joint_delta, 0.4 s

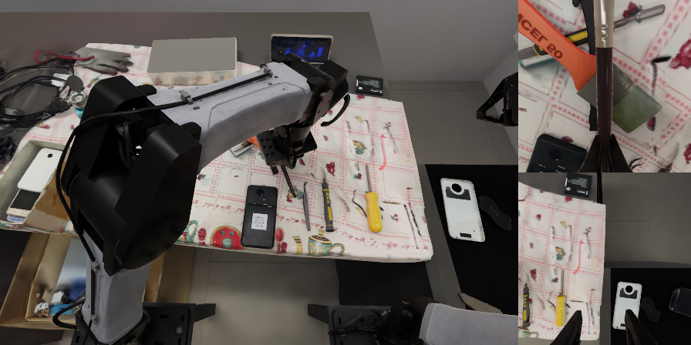R joints -28 88 89 -69 -11 -26, 319 -365 221, 41 1 -91, 0 -100 -1, 41. L joints -42 125 100 -63 -8 -63, 332 -38 46, 12 9 -99, 36 -93 -4, 9. Camera 56 -3 551, 43 2 -90, 2 -100 -1

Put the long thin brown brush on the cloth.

R500500500500500500501 L500498507509497500491
